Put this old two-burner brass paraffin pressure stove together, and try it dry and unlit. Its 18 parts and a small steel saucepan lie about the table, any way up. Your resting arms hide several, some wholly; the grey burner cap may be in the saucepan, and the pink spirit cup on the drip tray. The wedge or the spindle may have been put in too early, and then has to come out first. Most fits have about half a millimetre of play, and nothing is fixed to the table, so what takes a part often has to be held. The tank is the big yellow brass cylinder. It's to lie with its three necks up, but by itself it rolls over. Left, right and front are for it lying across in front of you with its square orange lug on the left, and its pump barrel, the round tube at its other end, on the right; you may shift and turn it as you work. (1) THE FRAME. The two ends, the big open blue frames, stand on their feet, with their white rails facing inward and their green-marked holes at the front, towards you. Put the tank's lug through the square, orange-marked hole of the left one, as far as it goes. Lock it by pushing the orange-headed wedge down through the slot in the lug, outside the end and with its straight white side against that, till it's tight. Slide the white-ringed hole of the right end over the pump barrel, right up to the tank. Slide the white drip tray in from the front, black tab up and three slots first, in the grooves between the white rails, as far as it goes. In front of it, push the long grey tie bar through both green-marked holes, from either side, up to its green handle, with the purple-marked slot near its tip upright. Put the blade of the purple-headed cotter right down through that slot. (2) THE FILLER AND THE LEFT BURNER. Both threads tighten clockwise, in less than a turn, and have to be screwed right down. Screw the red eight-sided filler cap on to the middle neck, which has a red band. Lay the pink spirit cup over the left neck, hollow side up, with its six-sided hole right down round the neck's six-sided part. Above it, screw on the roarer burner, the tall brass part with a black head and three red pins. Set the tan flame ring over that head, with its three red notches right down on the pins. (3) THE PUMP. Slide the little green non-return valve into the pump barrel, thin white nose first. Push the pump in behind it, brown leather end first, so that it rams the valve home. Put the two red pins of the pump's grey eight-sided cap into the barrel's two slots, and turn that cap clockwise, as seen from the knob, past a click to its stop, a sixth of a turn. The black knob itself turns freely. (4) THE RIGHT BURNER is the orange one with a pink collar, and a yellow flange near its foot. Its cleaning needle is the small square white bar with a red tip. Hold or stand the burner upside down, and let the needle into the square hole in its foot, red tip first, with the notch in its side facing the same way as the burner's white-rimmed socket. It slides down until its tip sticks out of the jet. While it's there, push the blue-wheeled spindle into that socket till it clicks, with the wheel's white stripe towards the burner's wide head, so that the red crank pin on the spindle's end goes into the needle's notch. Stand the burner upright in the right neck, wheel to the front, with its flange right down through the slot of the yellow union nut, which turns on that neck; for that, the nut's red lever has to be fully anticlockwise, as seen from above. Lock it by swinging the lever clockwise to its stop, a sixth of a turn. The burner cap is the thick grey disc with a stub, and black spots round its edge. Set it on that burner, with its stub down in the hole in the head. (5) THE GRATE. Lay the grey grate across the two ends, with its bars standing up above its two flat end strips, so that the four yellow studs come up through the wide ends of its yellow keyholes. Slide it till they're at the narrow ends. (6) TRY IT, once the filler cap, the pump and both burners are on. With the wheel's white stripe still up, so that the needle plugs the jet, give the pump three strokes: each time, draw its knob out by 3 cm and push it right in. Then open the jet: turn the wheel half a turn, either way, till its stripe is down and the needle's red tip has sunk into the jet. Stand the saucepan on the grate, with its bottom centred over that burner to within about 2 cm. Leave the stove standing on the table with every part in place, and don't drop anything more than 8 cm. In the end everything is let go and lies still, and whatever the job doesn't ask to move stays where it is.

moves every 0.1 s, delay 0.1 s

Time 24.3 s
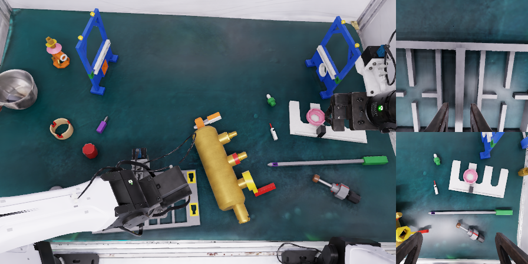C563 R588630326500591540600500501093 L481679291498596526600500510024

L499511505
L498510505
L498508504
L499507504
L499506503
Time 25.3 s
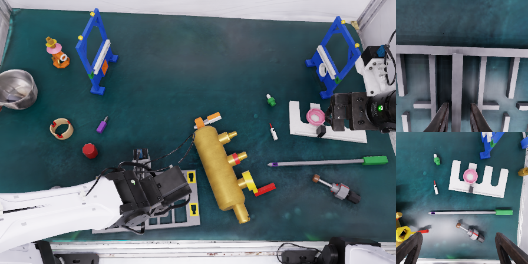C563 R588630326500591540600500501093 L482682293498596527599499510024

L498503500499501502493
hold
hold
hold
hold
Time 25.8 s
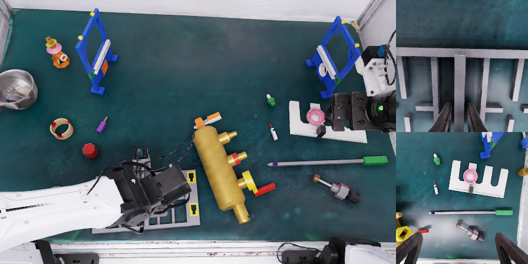C563 R588630326500591540600500501093 L481682293497596527600500509017

L500501500499500500491
L500501500499500500491
hold
L501501499
L501502499
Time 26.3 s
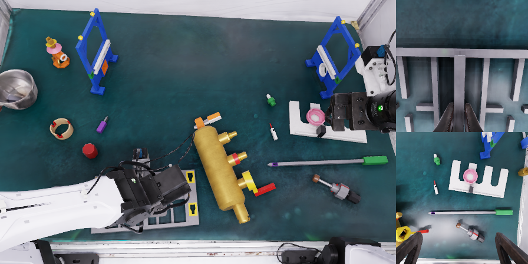C563 R588630326500591540600500501093 L481682293496596527600502509011

L501502499
L501501499499500499489
L501501499499500499489
L501502499499500499490
L501502499
L501502499
L501502499
L501502499
L501501499
L501501499
L501502499
L501502498
L501502498
L501502499
L501501498
L501501498
L501502499
L501502498
L501501498
L501492498
L501482498
L501474499
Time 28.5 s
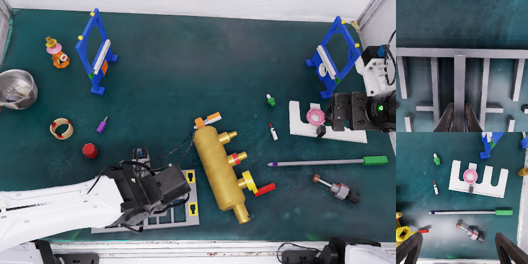C563 R588630326500591540600500501093 L481682293496596527600501509010

L502465499
L502469500
L502476500
L500485499
L500488499
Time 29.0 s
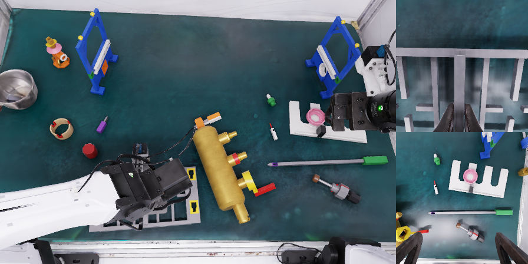C563 R588630326500591540600500501093 L481677293496597526600502509010

L502487501
L503487501
L504488502502500497490
L504491502
L502496501
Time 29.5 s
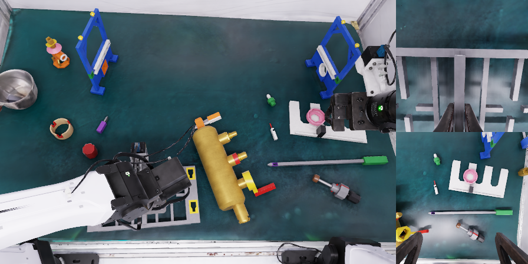C563 R588630326500591540600500501093 L481674293497596526600501509010

hold
hold
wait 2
L501480513
L501460526
L504445539
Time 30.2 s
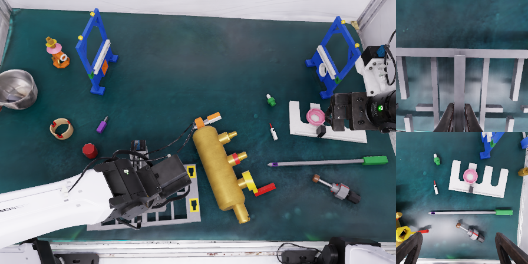C563 R588630326500591540600500501093 L481671295497596526600500510010

L504443541
L503453541496504504490
L504464542494504506490
L503480539493504507490
L504490536494504506490
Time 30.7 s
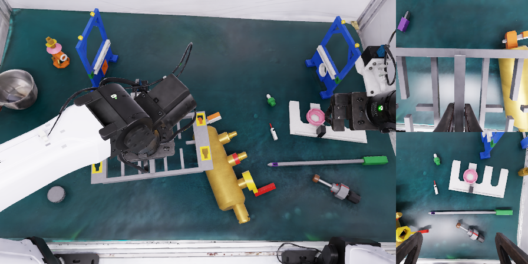C563 R588630326500591540600500501093 L486646316501595530599495513010

L505496533495504505490
L503501523495504503490
L505506526497503502490
L506510531497503502490
L510513541498502501490
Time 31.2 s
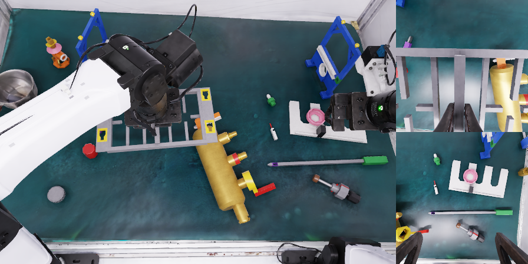C563 R588630326500591540600500501093 L488642329498596527599499511010

L508513534
L507518532
L507521533
L509524540
L507523533
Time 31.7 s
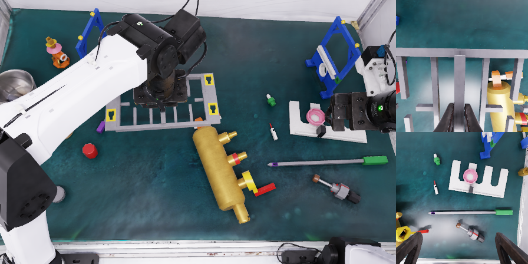C563 R588630326500591540600500501093 L490646342497596526599500510010

L507526532
L508528533
L509532539
L507529532
L504533530501502499490
